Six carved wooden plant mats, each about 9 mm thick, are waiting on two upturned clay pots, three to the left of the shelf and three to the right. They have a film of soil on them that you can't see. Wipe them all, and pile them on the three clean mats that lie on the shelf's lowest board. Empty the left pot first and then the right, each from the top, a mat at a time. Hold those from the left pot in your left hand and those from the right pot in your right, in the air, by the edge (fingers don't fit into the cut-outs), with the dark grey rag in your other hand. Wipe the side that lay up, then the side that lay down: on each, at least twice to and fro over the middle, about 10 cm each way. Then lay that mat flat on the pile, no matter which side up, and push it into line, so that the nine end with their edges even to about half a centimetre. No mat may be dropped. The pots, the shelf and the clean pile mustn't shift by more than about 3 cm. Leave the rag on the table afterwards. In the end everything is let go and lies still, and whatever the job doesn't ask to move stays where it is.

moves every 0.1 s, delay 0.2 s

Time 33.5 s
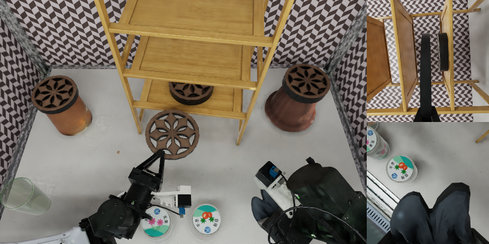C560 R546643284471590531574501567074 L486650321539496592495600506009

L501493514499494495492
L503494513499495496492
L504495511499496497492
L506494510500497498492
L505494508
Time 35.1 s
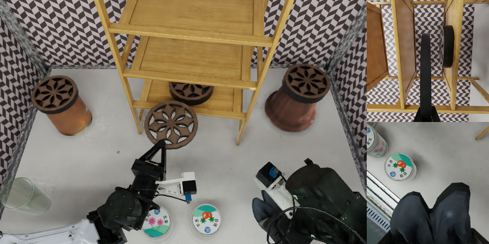C560 R546644283472591531574501567074 L487648326532496595500600504009

L503501510
L505502520
L509502532
L514501536
L517498537500504498492
L519497537501505497492
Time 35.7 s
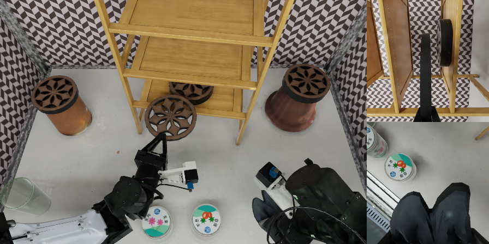C560 R546644283472591531574501567074 L488650337527499596497600502009

L519497537501506497492
L519501538501506499492
L518502535501505499492
L517502529500505499492
L515502523500505499492
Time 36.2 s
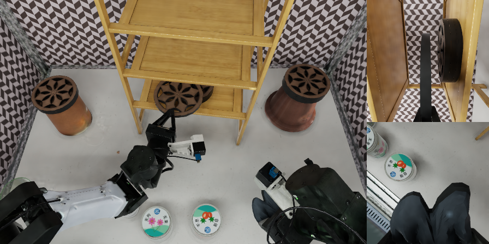C560 R546644284472591531574501567074 L492650353528498596499600502009

L511502513500504500492
L509504511500504500492
L509505509500504500492
L509505511500503500492
L507504508
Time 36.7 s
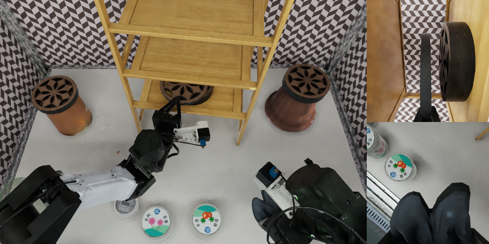C560 R546644284471591531574501567074 L496651361529497596501600503009

L507504504
L506506502499503501492
L506508502499503501492
L506508501499503501492
L506510501498502501492
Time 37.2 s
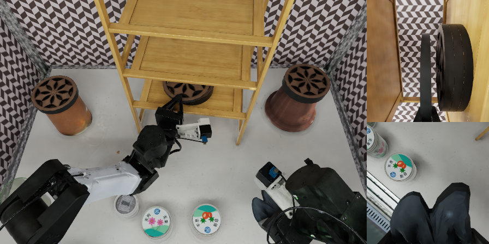C560 R546644284471591531574501567074 L497653364530498595500600502009

L505507500
L505504499
L504502499
L504502499
L504502499
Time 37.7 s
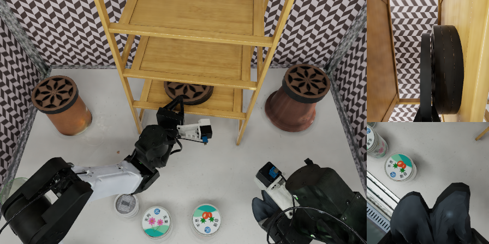C560 R546644284471591531574501567074 L497655364530500595500600500009

L504502499
L504502499
L503502499
L503501499
L502500499
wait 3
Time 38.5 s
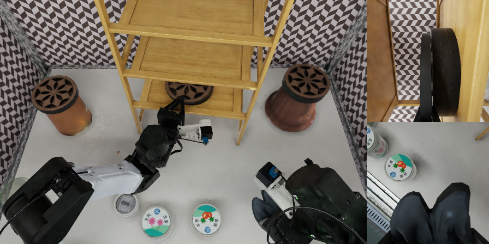C560 R546644284471591531574501567074 L498655364531500595499600500009

L500499500500500500536
L500500500500500500536
L500500500500500500526
L499504499
L499505499
L499504499
L499505499
L497502493
L495499487
L492499478
L489497472
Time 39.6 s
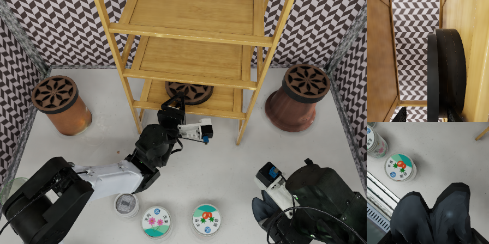C560 R546644284471591531574501567074 L497655363532499595500600501044

L489489471
L489479473503499499500
L487470486505498497500
L487468497507497497500
L492479504505497499500
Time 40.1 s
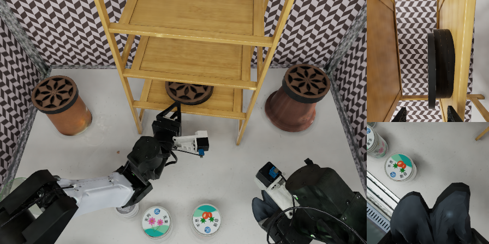C560 R546644284471591531574501567074 L495651354534498594501600502044

L497488506503498500500
L499490508503498500500
L500491509503498500500
L500495508502498501500
L501499508
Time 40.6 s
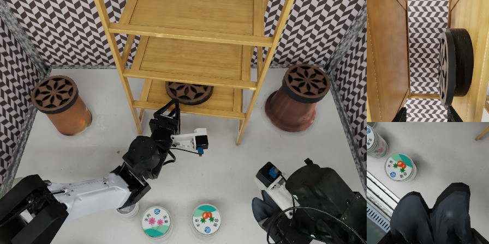C560 R546644284471591531574501567074 L495648355533496594502600504044

L502499509
L501498508
L499496506
L497494504
L497493504
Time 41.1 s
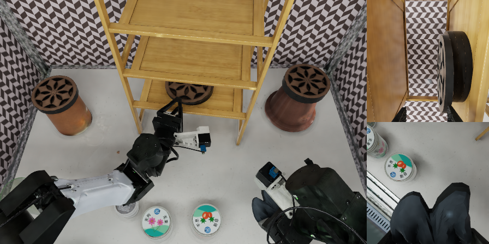C560 R546644284471591531574501567074 L497649356533497594501600503044

L497493504
L497493504
L497494504
L498496502
L499498501
hold
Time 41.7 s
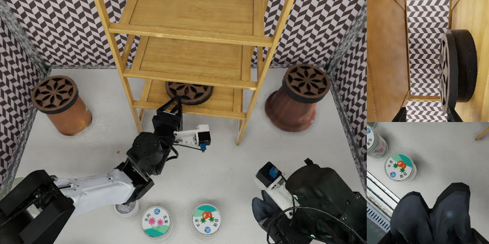C560 R546644284471591531574501567074 L496648357533495594501600505044

hold
hold
hold
L495507503498500500464
L491514506496500501464
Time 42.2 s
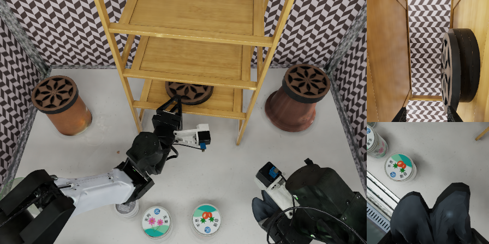C560 R546644284471591531574501567074 L496648357532495595501600505044

L488521509495500502482
L488526508494501502500
L494524503494502501500
L500520501495503501500
L504518501495503500500
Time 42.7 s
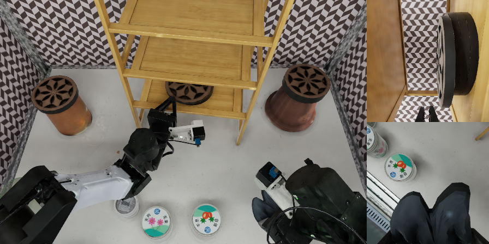C560 R546644284471591531574501567074 L491651361529497596499600503007

L506516504496503500500
L507512506497503500500
L506506506498503499500
L506502505
L507502505
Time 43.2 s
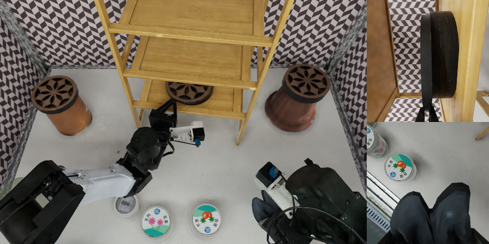C560 R546644284471591531574501567074 L493655364530500595498600501007

L507504506499502499500
L507505506
L506506505
L504504503
L503503501
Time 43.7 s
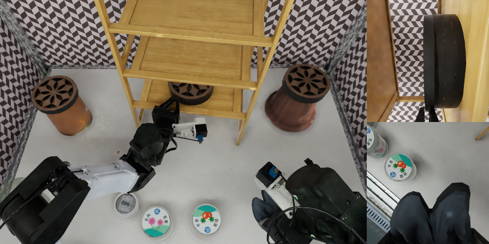C560 R546644284471591531574501567074 L494655366530499595499600501007

L502504500
L503504500
L502504500
L502504499
L501504499
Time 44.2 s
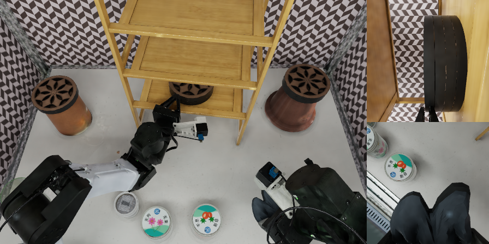C560 R546644284471591531574501567074 L495655366531499595499600501007

L501504500
L500503500
L500503500
L500503500
L500502500
L500502500
L500502500
L500502500
L500502500
L500502500
L500502500
L497501492
L495499485
L495492475
L496482467
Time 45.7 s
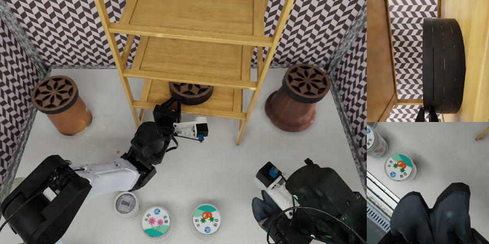C560 R546644284471591531574501567074 L495656366532500595499600500007

L500465468503500498500
L502458471505499496500
L498471482504498497500
L495486489502497499500
L494495494
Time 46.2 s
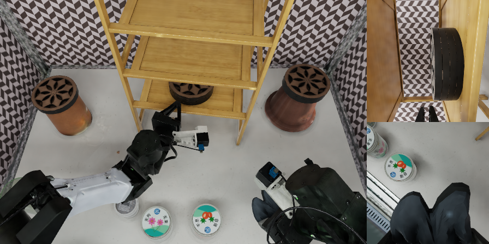C560 R546644284471591531574501567074 L496649356534501594499600499007

L494494494
L495492494502498498500
L496491494503499498500
L497489494503499498500
L498487496503500497500
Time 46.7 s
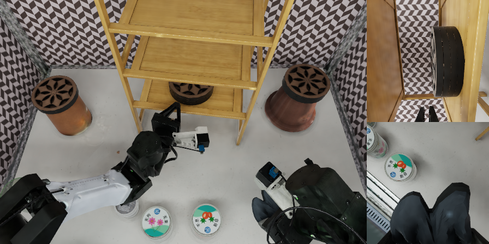C560 R546644284471591531574501567074 L495651356532504595497600497007

L499488498503500497500
L499493499
hold
hold
hold
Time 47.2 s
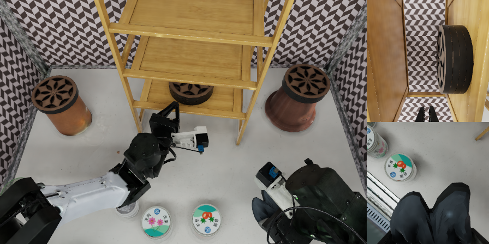C560 R546644284471591531574501567074 L494648355531500595500600500007

hold
L497501490499500497540
L494501479498500494540
L490500467497500490540
L487495461497500486540
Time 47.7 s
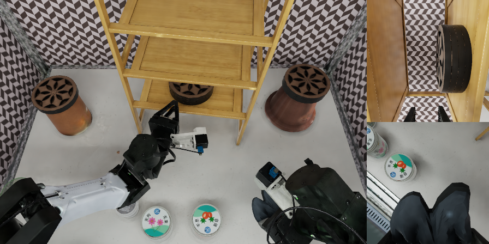C560 R546644284471591531574501567074 L493649350532501595501600498050

L488494471497499487540
L492495486490498468521
L497498498483498450506
L499502501477500435500
L500503501475501427500
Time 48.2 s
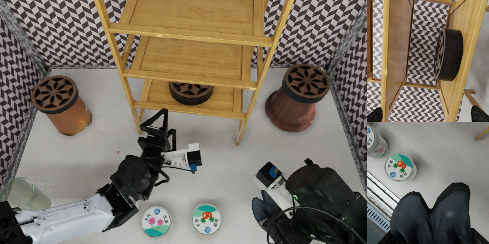C560 R546644284471591531574501567074 L490647341532499595526596492094

L501503501474501423500
L501503501473501421500
L501503501472501419500
L501504501472501419500
L501504501472501419500
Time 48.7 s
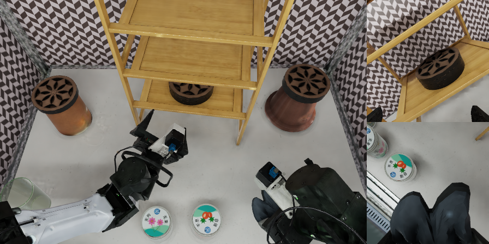C560 R546644284471591531574501567074 L490647341532499595589534470094

L501504501472502419500
L487508501475497438500
L472513502478493457500
L473513502483493477500
L466519504483490486500
